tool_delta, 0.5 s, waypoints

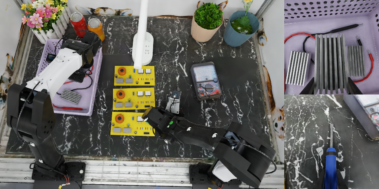R 146 870 265, 24 69 69, 96 -7 -26, 17. L -272 792 389, -48 86 18, 21 -9 97, 45. Camera 895, 2 94 35, 100 -2 0

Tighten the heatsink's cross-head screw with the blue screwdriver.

R554476425516522479483 L495488414456478476455
